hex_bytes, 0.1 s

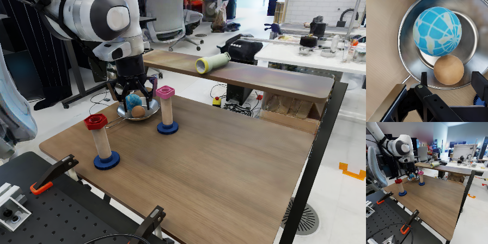R -154 358 634, 0 100 -1, 99 0 14, 60. Camera 401, -2 55 84, 100 4 0

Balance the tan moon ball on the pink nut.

8007FF8078008008004CF
